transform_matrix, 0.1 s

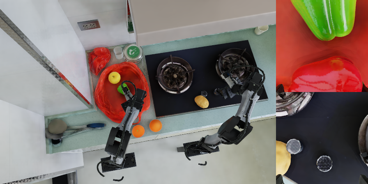R 320 -438 148, 47 27 -84, 47 -88 -2, 92. L 349 125 32, 38 17 -91, 35 -94 -3, 89. Camera 32 111 1350, 28 -3 -96, -17 -99 -2
right matrix: 0.750 0.469 0.465 0.320 0.386 -0.883 0.267 -0.438 0.536 -0.021 -0.844 0.148; gripper: 0.092
left matrix: 0.858 0.349 0.376 0.349 0.307 -0.937 0.168 0.125 0.411 -0.029 -0.911 0.032; gripper: 0.089

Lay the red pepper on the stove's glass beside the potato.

right matrix: 0.751 0.468 0.465 0.320 0.386 -0.883 0.266 -0.438 0.536 -0.020 -0.844 0.148; gripper: 0.093
left matrix: 0.869 0.332 0.367 0.348 0.301 -0.943 0.142 0.121 0.394 -0.013 -0.919 0.024; gripper: 0.084
